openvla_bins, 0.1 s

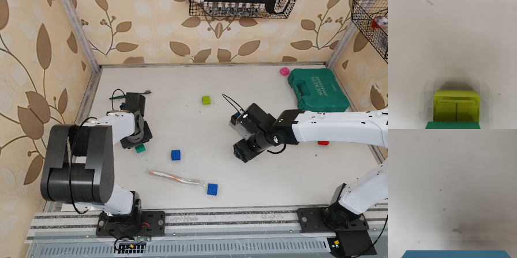R 173 71 794, -21 29 93, 81 -48 34, 63. L -209 39 836, -18 25 95, 90 -35 26, 31. Camera 748, 0 -58 -81

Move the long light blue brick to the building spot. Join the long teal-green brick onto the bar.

126 136 131 128 128 129 62 128 128 128 128 128 128 0
